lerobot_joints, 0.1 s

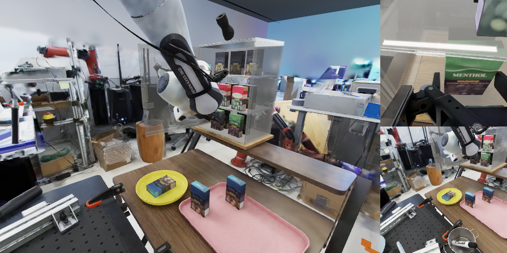R joints -4 46 17 -86 -143 167 -47, 801 180 193, 84 10 -54, 12 -99 0, 72. Camera 230 -364 427, 58 75 -32, 79 -61 0
{"j1.pos": -4.1, "j2.pos": 46.4, "j3.pos": 17.3, "j4.pos": -86.1, "j5.pos": -143.5, "j6.pos": 167.4, "j7.pos": -46.5, "grip.pos": 83}

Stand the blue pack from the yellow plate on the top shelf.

{"j1.pos": -4.4, "j2.pos": 46.1, "j3.pos": 17.7, "j4.pos": -86.3, "j5.pos": -144.2, "j6.pos": 167.1, "j7.pos": -46.0, "grip.pos": 83}
